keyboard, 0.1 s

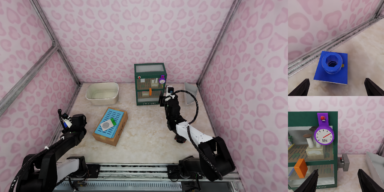R 152 629 554, 0 7 100, 100 0 0, 68. L -488 795 412, -68 51 52, 61 0 80, 92. Camera 880, 0 77 64, 100 0 0

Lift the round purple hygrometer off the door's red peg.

R> a4 r5 w2 i1 q1 x1 L> a3 f3 w1
